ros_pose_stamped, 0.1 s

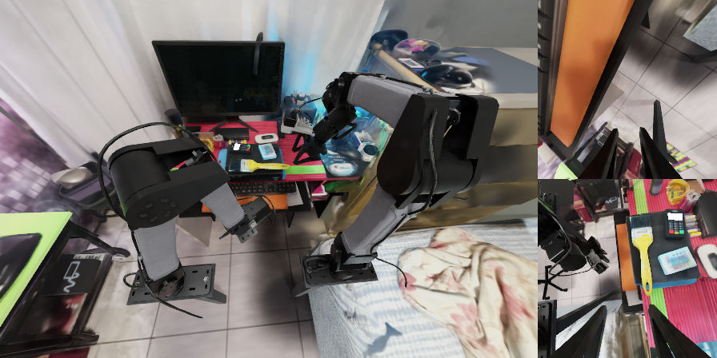R 307 -136 178, 2 58 -82, 99 -13 -7, 57. L 189 51 -82, 37 2 -93, -80 -50 -33, 29. Camera -85 2 570, 60 -8 -79, -9 -100 4
right_pose: {position: {x: 0.3071, y: -0.1356, z: 0.1778}, orientation: {x: -0.724, y: -0.620, z: -0.203, w: 0.224}}
right_gripper: {position: 0.0573}
left_pose: {position: {x: 0.1886, y: 0.0512, z: -0.0820}, orientation: {x: -0.852, y: 0.488, z: -0.159, w: 0.100}}
left_gripper: {position: 0.0293}

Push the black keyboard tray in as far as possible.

finished: true
